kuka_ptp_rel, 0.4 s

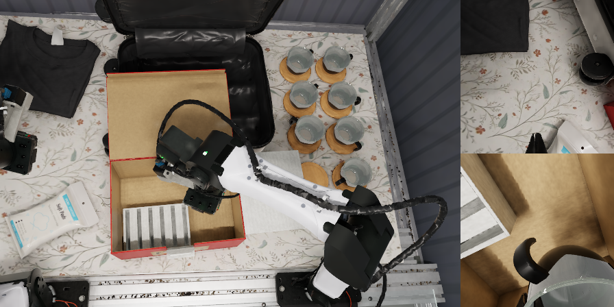R joints 53 104 82 -68 0 -14, 198 -43 102, 0 -1 -100, 92 -40 0, 6. L joints 7 66 56 -48 12 19, 292 306 182, 54 -15 -83, -26 -97 1, 0. Camera 1 7 886, 35 -13 -93, -4 -99 12

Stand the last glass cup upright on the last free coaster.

R: PTP_REL {A1 -2.41, A2 1.55, A3 13.60, A4 -8.66, A5 -2.51, A6 11.51}
R: GRIP(0.0)
